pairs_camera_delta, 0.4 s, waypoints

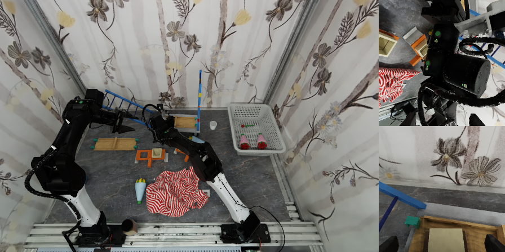R -159 -48 1041, -12 -46 88, 99 -9 9, 80. L -253 -11 808, 79 20 58, 35 -92 -17, 52. Camera 891, 0 -63 -77

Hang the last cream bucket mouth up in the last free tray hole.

R: position x=+1 y=+1 z=+9 rotation rx=-0.9 ry=+0.7 rz=-0.5 grip=+1 | L: grip=+1
